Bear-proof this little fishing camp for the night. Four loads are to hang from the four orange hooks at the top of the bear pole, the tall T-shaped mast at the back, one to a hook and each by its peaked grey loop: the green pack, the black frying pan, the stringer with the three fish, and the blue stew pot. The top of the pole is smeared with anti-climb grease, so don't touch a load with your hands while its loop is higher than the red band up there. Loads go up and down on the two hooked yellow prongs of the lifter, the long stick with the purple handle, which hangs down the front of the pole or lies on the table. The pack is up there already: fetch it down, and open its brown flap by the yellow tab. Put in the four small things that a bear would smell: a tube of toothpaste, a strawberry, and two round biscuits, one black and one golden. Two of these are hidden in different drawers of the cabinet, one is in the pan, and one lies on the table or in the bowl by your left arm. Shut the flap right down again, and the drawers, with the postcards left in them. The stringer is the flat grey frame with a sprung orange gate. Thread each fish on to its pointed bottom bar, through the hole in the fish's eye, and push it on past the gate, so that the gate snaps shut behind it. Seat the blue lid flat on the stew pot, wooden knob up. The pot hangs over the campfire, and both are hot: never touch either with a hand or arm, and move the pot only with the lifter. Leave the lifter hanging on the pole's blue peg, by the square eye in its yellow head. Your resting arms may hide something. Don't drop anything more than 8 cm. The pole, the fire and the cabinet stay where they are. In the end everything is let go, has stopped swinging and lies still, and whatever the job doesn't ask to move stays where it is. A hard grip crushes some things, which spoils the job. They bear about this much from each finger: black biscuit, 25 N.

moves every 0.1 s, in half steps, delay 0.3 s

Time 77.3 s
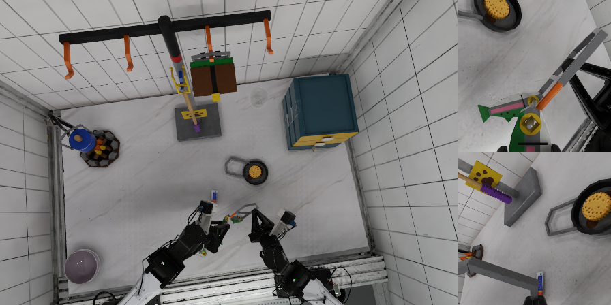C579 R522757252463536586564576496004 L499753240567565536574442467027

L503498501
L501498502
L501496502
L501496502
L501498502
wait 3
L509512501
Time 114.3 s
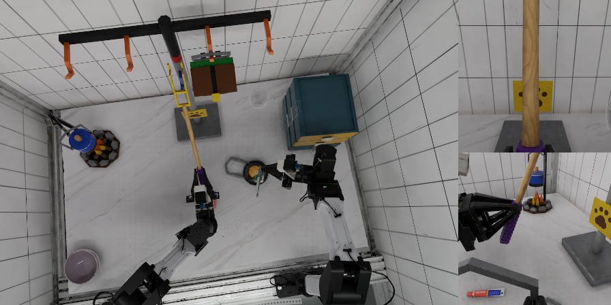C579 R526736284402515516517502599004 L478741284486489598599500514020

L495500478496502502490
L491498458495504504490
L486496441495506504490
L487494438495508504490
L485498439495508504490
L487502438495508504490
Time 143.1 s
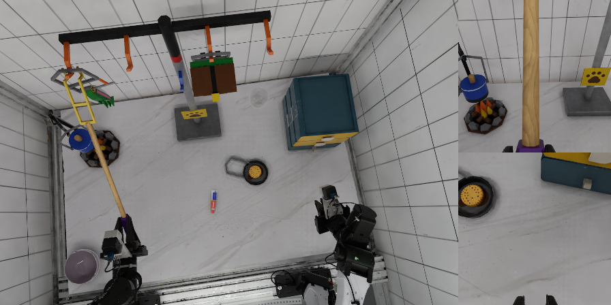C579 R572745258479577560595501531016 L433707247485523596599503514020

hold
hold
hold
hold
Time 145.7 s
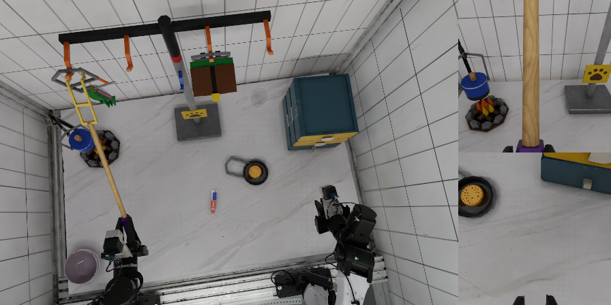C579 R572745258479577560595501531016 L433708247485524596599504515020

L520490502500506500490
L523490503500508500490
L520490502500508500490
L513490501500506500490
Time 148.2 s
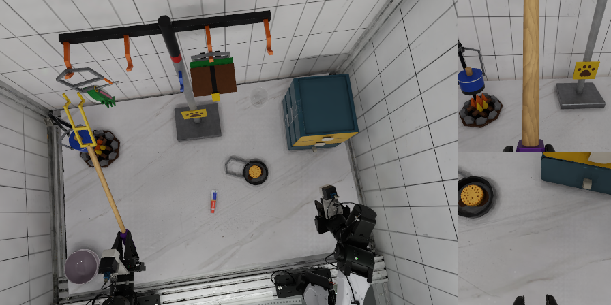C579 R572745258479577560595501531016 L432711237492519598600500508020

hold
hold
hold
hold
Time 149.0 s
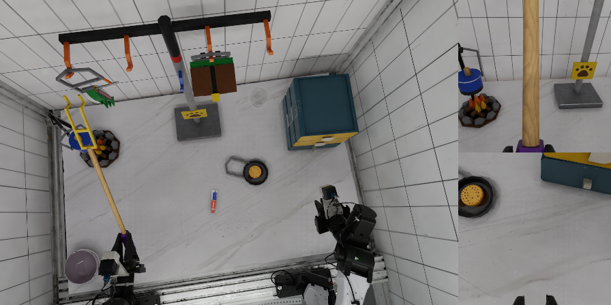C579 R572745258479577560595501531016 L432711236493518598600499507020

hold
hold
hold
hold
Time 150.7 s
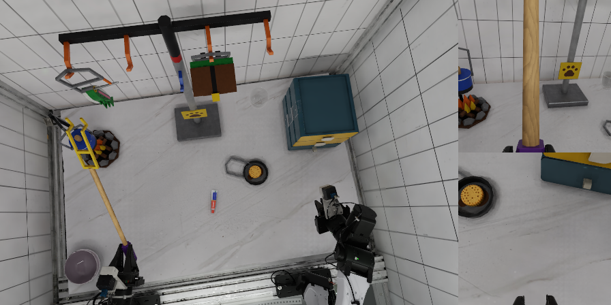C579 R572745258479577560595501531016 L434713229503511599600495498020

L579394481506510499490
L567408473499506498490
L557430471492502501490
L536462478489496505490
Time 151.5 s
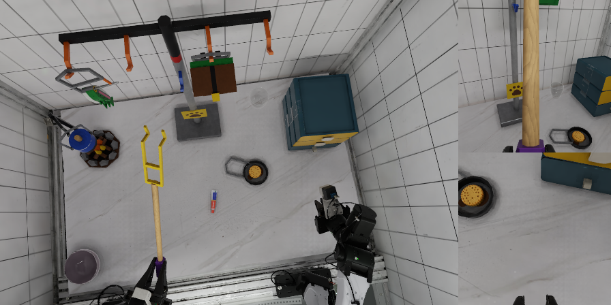C579 R572745258479577560595501531016 L462691222524508597597498476020

L541520478474490516490
L536530482474488516490
L525540492475486513490
L518544501477482512490
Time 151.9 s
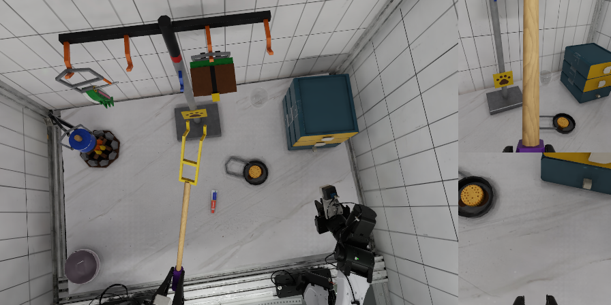C579 R572745258479577560595501531016 L474688218526520595597499474020

L509538516480482513490
L505528526482482514490
L493514540484484513490
L485502550487484514490
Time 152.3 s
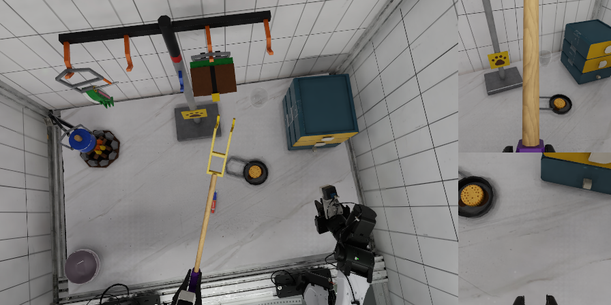C579 R572745258479577560595501531016 L483693216520532592598502478020

L485498552489486516490
L489500546492490517490
L492506538493492518490
L496510530495494518490
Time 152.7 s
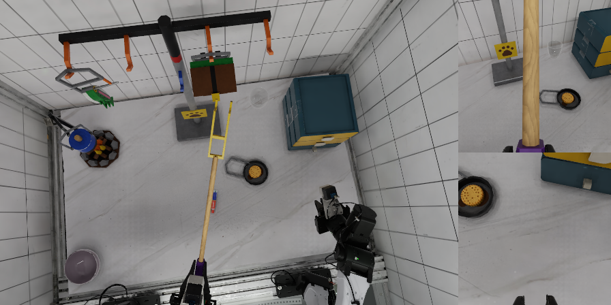C579 R572745258479577560595501531016 L484694222511539591599504486020

L498508525495494513490
L497508523497494512490
L496506521498494510490
L496504521498494510490
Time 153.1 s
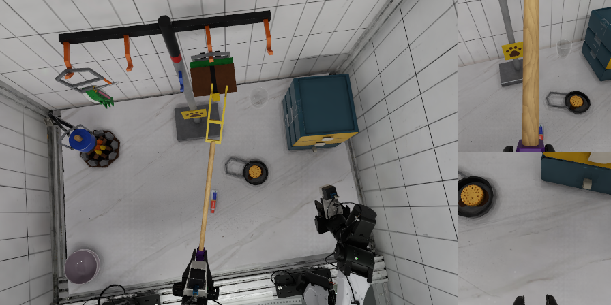C579 R572745258479577560595501531016 L485694228506542591599507490020

L497504523498494510490
L498502520497494508490
L493504514497494508490
L493504509497496508490
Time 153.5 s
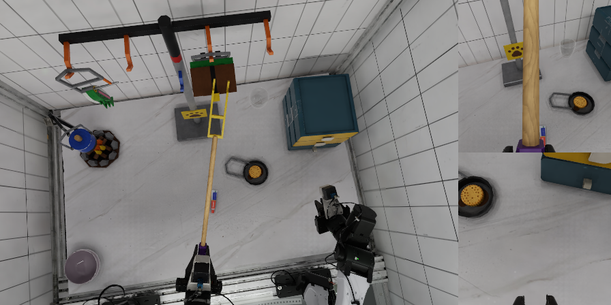C579 R572745258479577560595501531016 L485694230503542591599509492020

L490504507497496508490
L490504507499496507490
L490506507499496507490
L492506506498496505490
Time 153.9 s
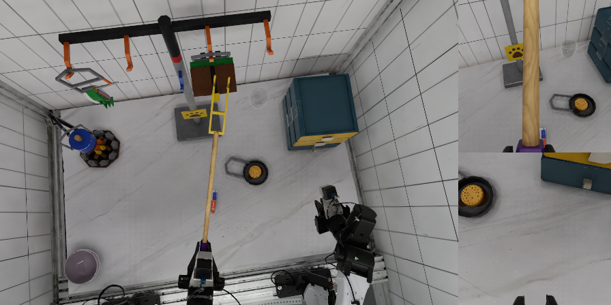C579 R572745258479577560595501531016 L486694232502542591599510493020

L493504503
L496500502
hold
hold
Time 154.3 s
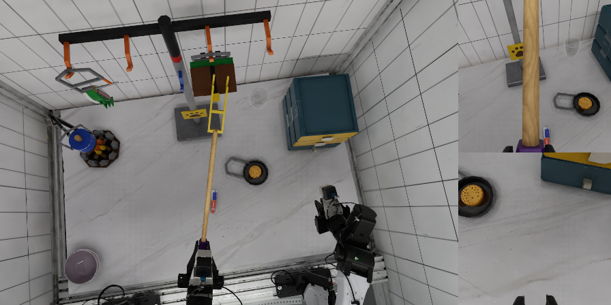C579 R572745258479577560595501531016 L485695232500543590599512494020

hold
hold
hold
L497498508
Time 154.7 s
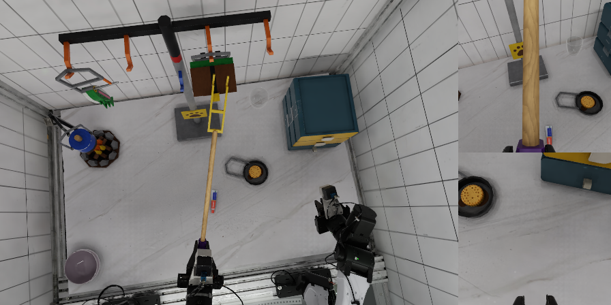C579 R572745258479577560595501531016 L485695232499543590599513494020

L493496514501496497490
L495496513
L501496506
L513496514501498497490
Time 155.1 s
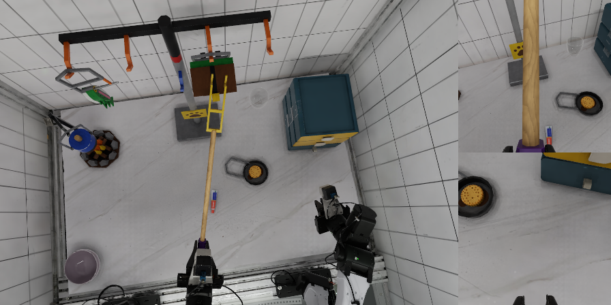C579 R572745258479577560595501531016 L484695233499543590599513495020

L520498526502496499490
L522500532502494499490
L518502521
L513498516
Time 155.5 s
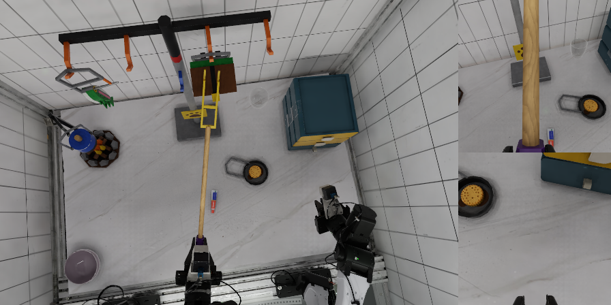C579 R572745258479577560595501531016 L484694235497543590599512498020

L511494515501498497490
L510494518
L514498518501498497490
L513504516500498500490
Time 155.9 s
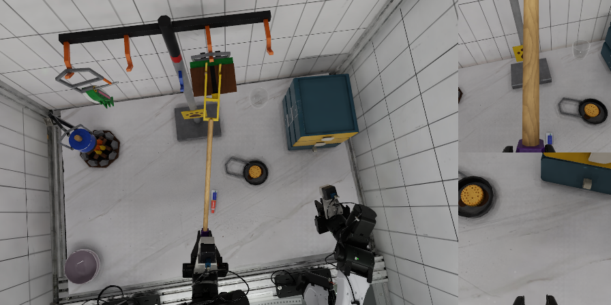C579 R572745258479577560595501531016 L486695239494543590599513500020

L516502517
L513500514
L508500508
L505498502
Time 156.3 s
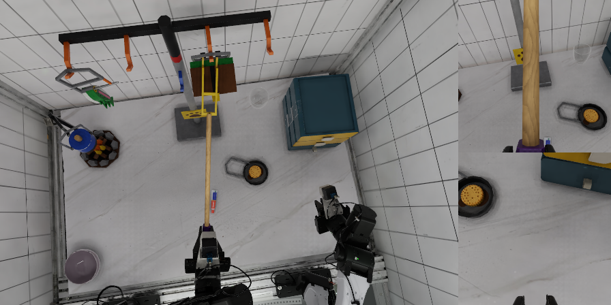C579 R572745258479577560595501531016 L488695242493543590599511503020

L507498501
L507498501
L506498499
L506500499
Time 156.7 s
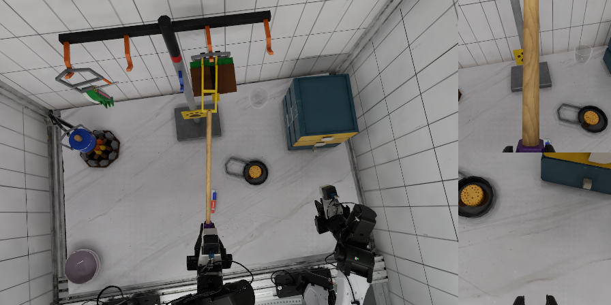C579 R572745258479577560595501531016 L488695243492543590599511504020

L504500500
L504502500
hold
hold
hold
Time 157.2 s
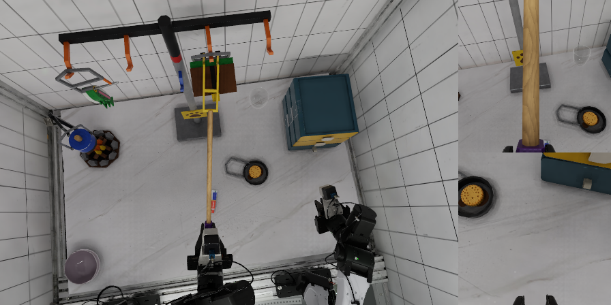C579 R572745258479577560595501531016 L489695243492543590599511503020

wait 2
L504496500502498499490
L507490501503498497490
L512482503504498494490
L512478503505498491490
L511474504505498491490
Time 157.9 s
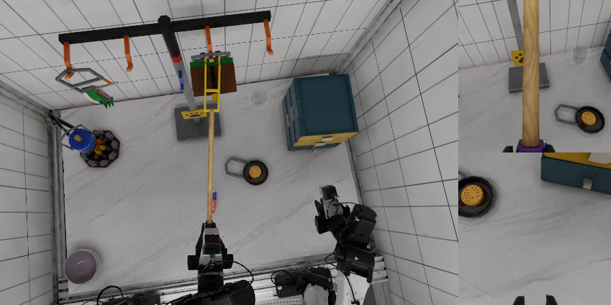C579 R572745258479577560595501531016 L489695243493543590599511503020

L511474504505498491490
L517470508506498489490
L519470509506498489490
L522466510508498488490
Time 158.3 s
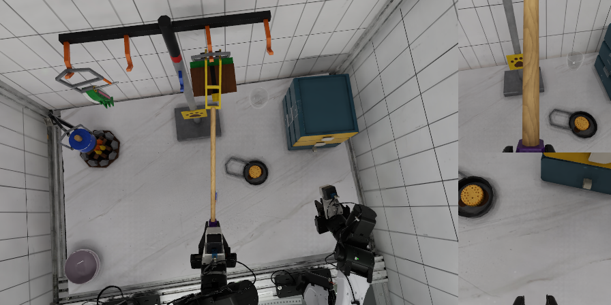C579 R572745258479577560595501531016 L492692244495541591600506503020

L520462511510498487490
L509468507507498491490
L501476502507498495490
L496484500
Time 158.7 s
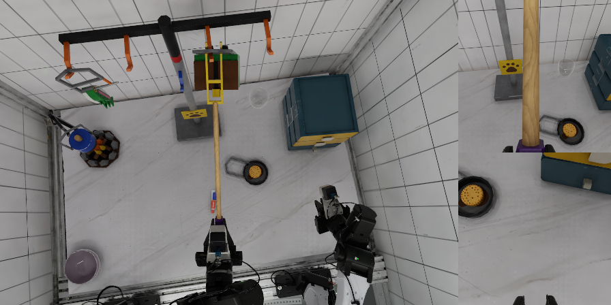C579 R572745258479577560595501531016 L496688246497540592600500503020

L493488499
L493486499
L493486499
L493486499
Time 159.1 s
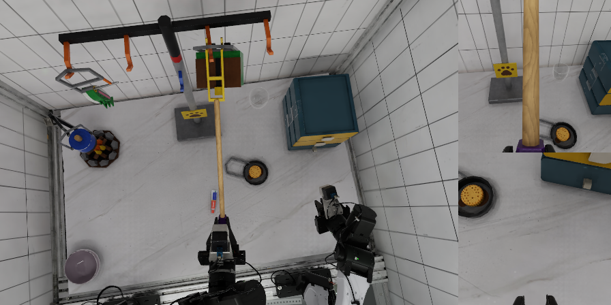C579 R572745258479577560595501531016 L497686247499539592600498503020

L493488499
L494488501
L492488501
L492488501
L496490500
L496490500
L497492499
L497494499
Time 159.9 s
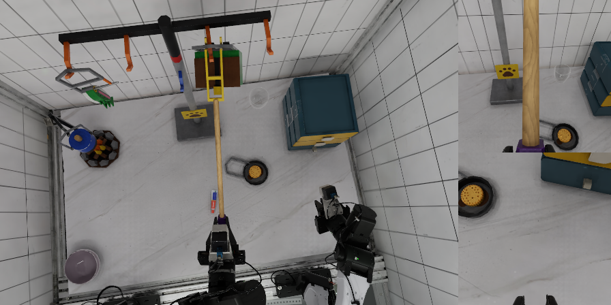C579 R572745258479577560595501531016 L497686247498538593600498503020

L497494499
L497496499
L497496499
L499496498
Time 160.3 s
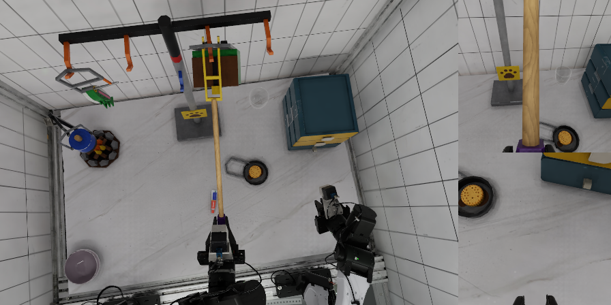C579 R572745258479577560595501531016 L497685247497537593600498504020

L497498499
L499498498
hold
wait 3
L498500494
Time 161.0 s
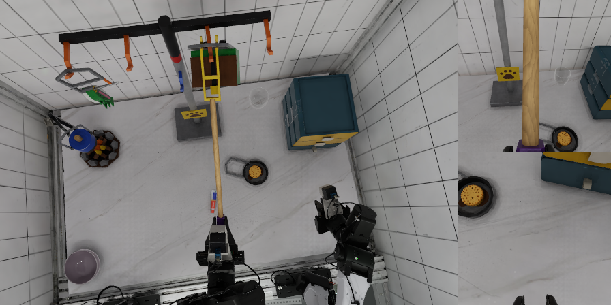C579 R572745258479577560595501531016 L496685247497537593600497504020

L493500490498502501490
L487500480499504503490
L482500469497506503490
L480502459498510505490
L479504452498512505490
L479510450496512506490
L481508450498514505490
L485510450498514505490
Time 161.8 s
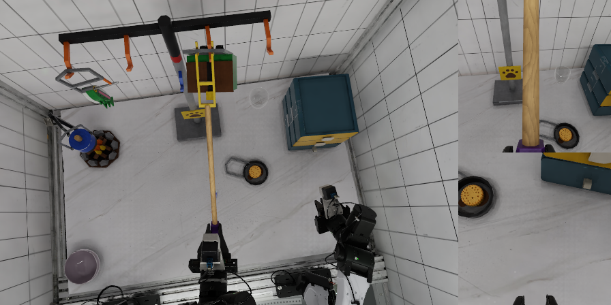C579 R572745258479577560595501531016 L492683242500537593600498501020

L484516448496514506490
L489516448497514503490
L489522448497514503490
L489528448493516505490
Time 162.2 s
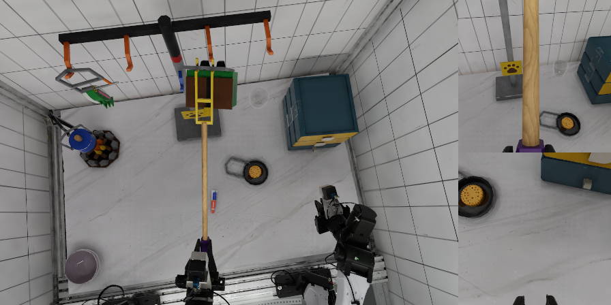C579 R572745258479577560595501531016 L487682234506537593600498495020

L491528449492518506490
L490532452487524506490
L490542452482530510490
L488554453475538513490
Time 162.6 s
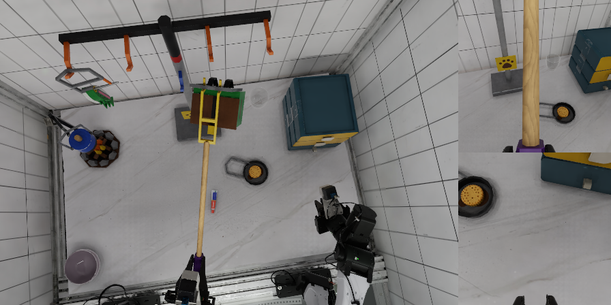C579 R572745258479577560595501531016 L484682225514537592599498486020

L489558455472546516490
L489570459469550520490
L489578464470554522490
L488586472471554523490
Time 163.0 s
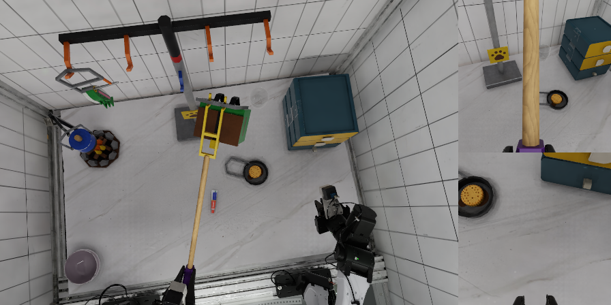C579 R572745258479577560595501531016 L479684218524542588597496475020

L492586477474556520490
L498588481476556515490
L504586485479558511490
L510584487483558505490
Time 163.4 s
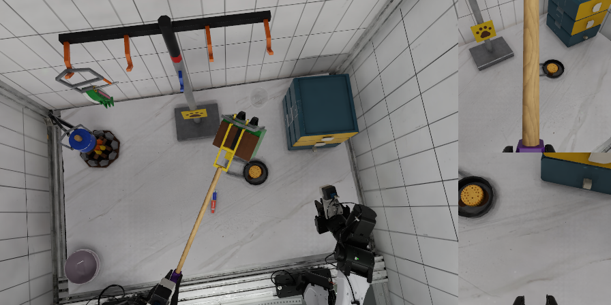C579 R572745258479577560595501531016 L470693215535555576591501458020

L515580489487558501490
L530554489491550495490
L531548491496550491490
L530546498499550487490
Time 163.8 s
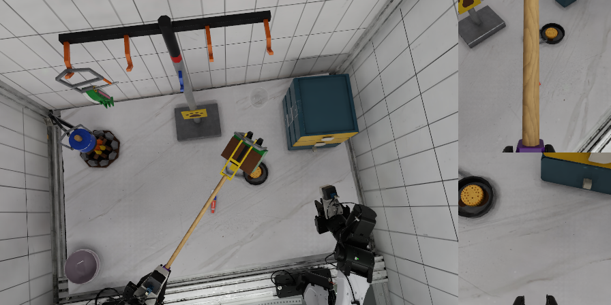C579 R572745258479577560595501531016 L460708215539567563583504444020

L524544501499544487490
L521548498501544487490
L523550499502546484490
L523546499503544481490
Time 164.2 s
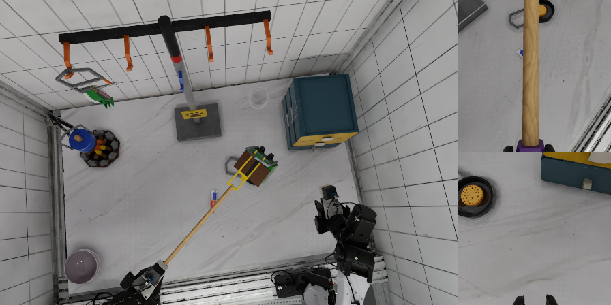C579 R572745258479577560595501531016 L456720215544572554575503434020

L523548497505546481490
L524548496507548480490
L524542494508546477490
L524544490508546477490
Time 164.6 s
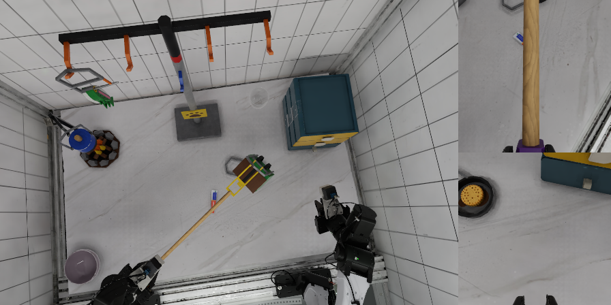C579 R572745258479577560595501531016 L451732215548574548569502428020

L523548488509548475490
L528536488508544473490
L523540483509544470490
L524544481510544467490
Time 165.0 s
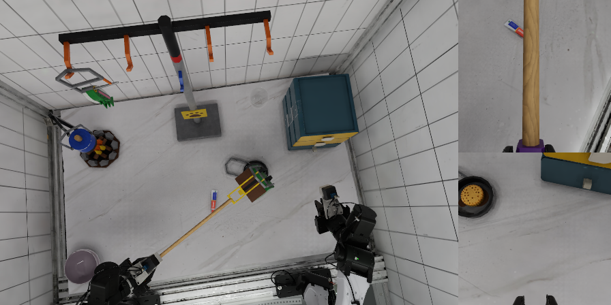C579 R572745258479577560595501531016 L447743215552574542561502421020

L527532482508538468490
L529532477506538469490
L529526477507538466490
L530520478505534465490
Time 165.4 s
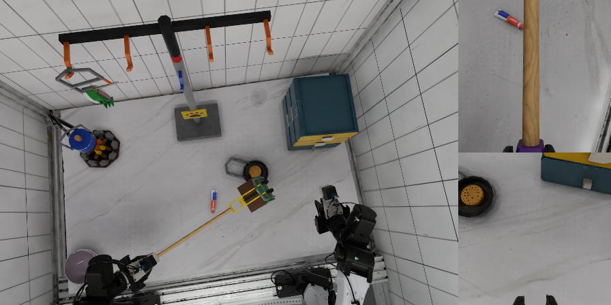C579 R572745258479577560595501531016 L443754215557573539554503416020

L528520475503530466490
L533512475503528466490
L533508475502524464490
L533504475500522465490
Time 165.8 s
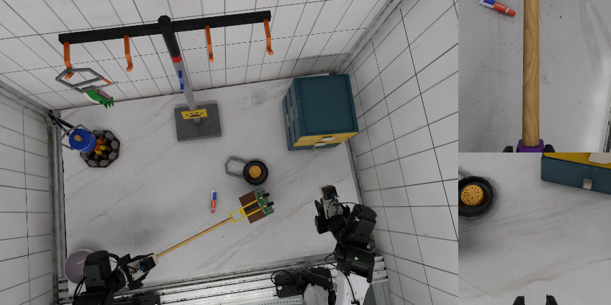C579 R572745258479577560595501531016 L441762213560572534545504411020

L533500475498518466490
L534496477497516467490
L535492476494514466490
L535492476493512468490
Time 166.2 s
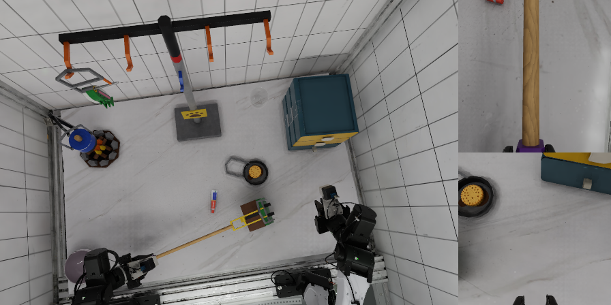C579 R572745258479577560595501531016 L439767212562573530539505408020

L533494475491510469490
L535492474489508470490
L534494472487506471490
L534494472486504471490
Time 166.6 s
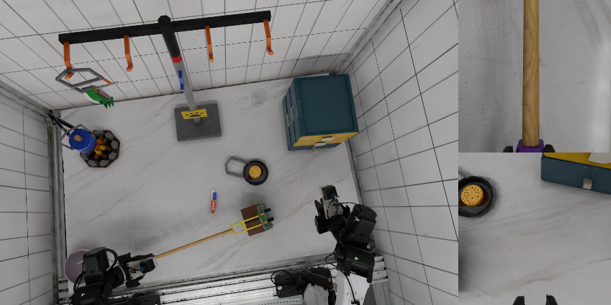C579 R572745258479577560595501531016 L438769212561573529535508407020

L534492472486504471490
L534492472486504471490
L536490473485504470490
L536490473487504469490
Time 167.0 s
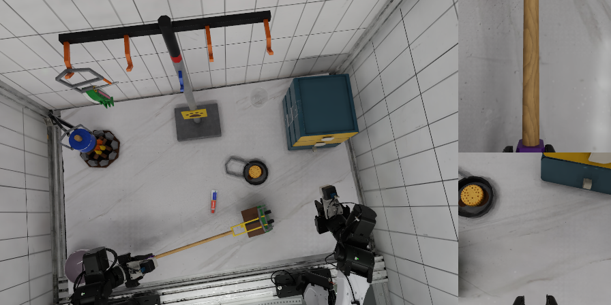C579 R572745258479577560595501531016 L438769212561574529534508406020

L536490473487504469490
L535488476489504470490
L534482483492502471490
L529478492498502475490
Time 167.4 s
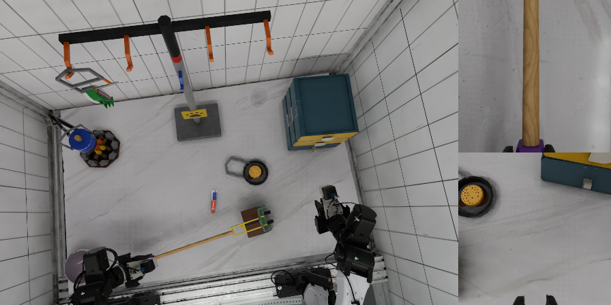C579 R572745258479577560595501531016 L438770211561574527534507406020

L525476498501502478490
L522478501502502480490
L519482503504502483490
L512486503503500488490
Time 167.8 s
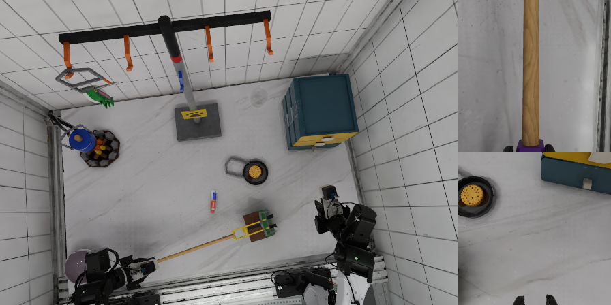C579 R572745258479577560595501531016 L439771208565573523533500406020

L508490503503500492490
L503494503
hold
hold
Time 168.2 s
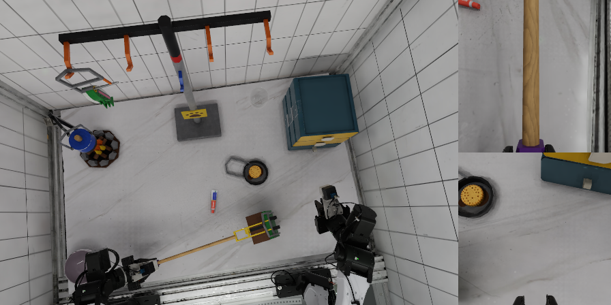C579 R572745258479577560595501531016 L442769208570568523533498406020

hold
hold
hold
L496504502502500504490
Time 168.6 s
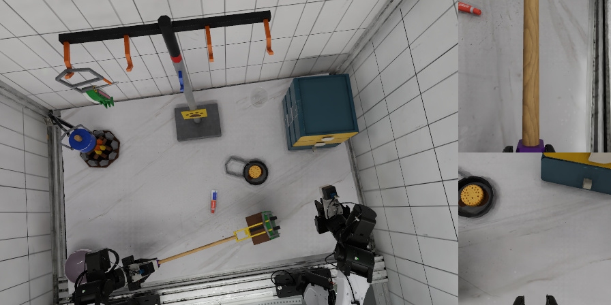C579 R572745258479577560595501531016 L442768208571567523533498406020

L494508502502500506490
L494514501501502506490
L492518501499502509490
L492524501499502509490
L491528499498502512490
L491534499498502512490
L491536499498502512490
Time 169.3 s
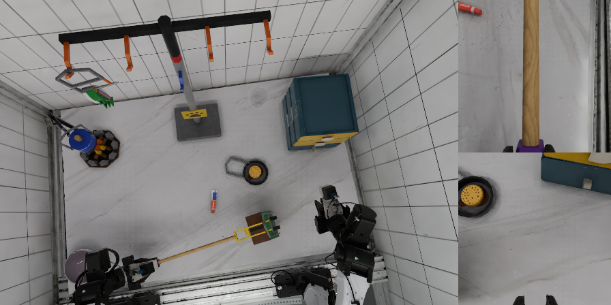C579 R572745258479577560595501531016 L442769209571566523533498406020

L491536499498502510490
L491534499498502510490
L491530499498500510490
L491526499498500510490
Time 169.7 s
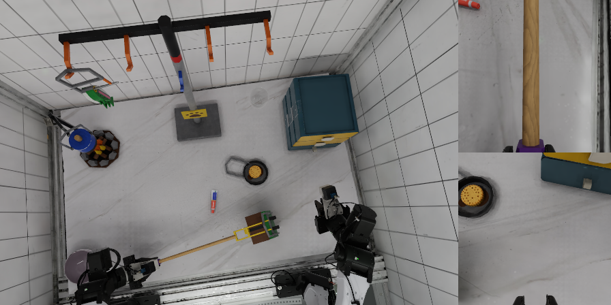C579 R572745258479577560595501531016 L442772208571567523533498406020

L492520501496500511490
L494514501496498511490
L496512502494498511490
L499510503494498511490
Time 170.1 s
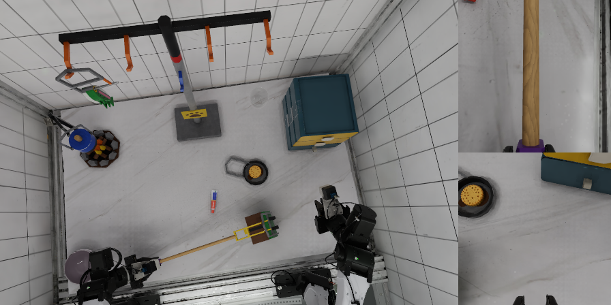C579 R572745258479577560595501531016 L442775208571567523533498406020

L502508504494498511490
L503504507497498512490
L504502509497498514490
L505500511499496513490
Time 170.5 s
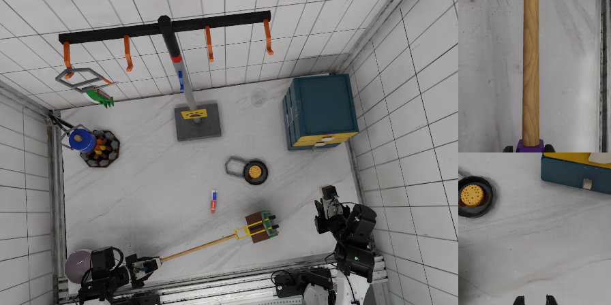C579 R572745258479577560595501531016 L443775208570568522533496406020

L504500514499496513490
L503498518502496514490
L504498520502496514490
L503496523504496514490
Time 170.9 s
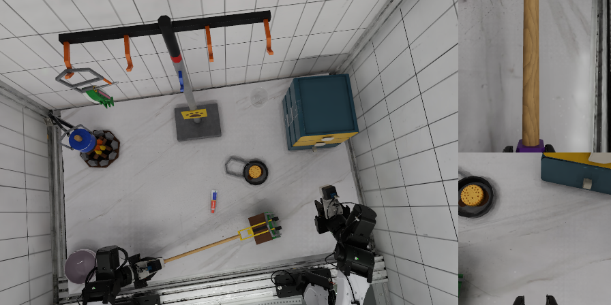C579 R572745258479577560595501531016 L445775208569569520533494406020

L503496527506494515490
L502496530506494515490
L503494532509494516490
L502494534509494516490
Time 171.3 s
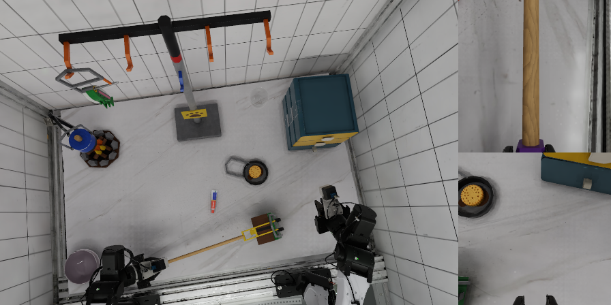C579 R572745258479577560595501531016 L448775207568571517532492406020

L502496536512496517490
L503496538512496517490
L501502537513496514490
L499506538513496514490
